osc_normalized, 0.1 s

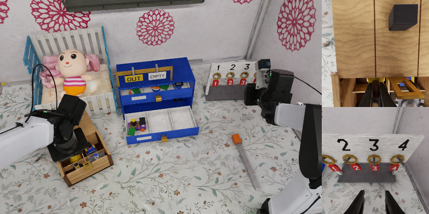R 437 -422 130, 88 -12 -47, -13 -99 1, 33. L 333 204 63, 33 13 -94, 35 -94 -1, 12. Camera -119 2 745, 65 -12 -76, -18 -98 0

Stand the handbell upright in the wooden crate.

[0.000, 0.000, 0.000, 0.000, 0.000, 0.000, 0.26, -0.002, -0.002, 0.002, 0.000, 0.000, 0.000, 1.00]
